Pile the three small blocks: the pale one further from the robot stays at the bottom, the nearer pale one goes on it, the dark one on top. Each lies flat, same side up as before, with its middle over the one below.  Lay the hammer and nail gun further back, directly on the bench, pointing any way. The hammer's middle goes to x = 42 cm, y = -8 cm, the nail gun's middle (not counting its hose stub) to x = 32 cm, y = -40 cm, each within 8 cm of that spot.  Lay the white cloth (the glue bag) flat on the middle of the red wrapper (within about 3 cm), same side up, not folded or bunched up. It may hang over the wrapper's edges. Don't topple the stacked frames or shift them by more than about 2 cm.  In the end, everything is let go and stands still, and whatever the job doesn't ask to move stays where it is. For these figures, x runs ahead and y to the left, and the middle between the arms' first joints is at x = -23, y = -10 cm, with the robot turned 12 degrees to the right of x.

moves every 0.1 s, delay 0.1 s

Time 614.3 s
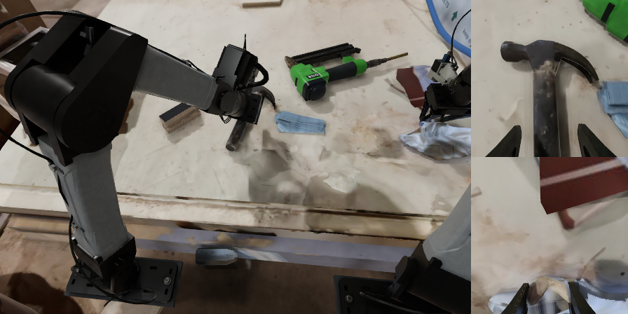C555 R617633367499599514600502494040 L503628379526574562592500462057

R502505505 L500491507503498499500
R502505505 L500491506503498499500
R502505505 L500491506503498499500
R502505505 L500492506503498499500
R502505505 L500491506503499499500
R502505504 L500492506503499500500
R501504502 L500491506503499499500
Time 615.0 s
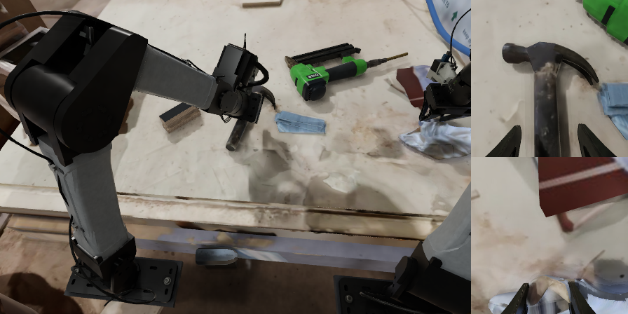C555 R617634368500599514600501494040 L503628379526574562593500462057

R501503501 L500492506503499499500
R501503500 L500491506503499499500
R501503500 L500492506503499500500
R500503500 L500492506503499500500
R500503500 L500492506503499499500
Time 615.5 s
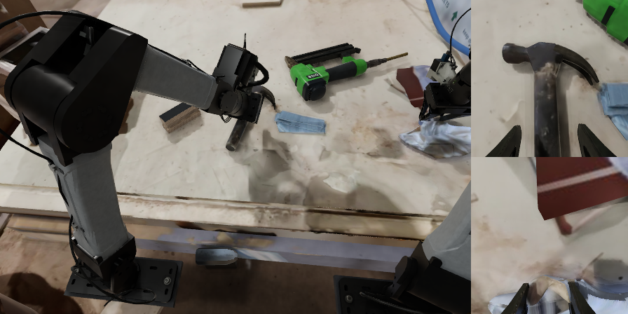C555 R617634368500599514600500493040 L503628379526574562593500462057

R500507500 L502498514504498499500
R500511499 L504505523504497499500
R500515499 L504511527504496500500
R498519496 L501514527503495500500
R497519493497500501490 L499509524503495500500
R496519491496500502490 L499504522504495500500
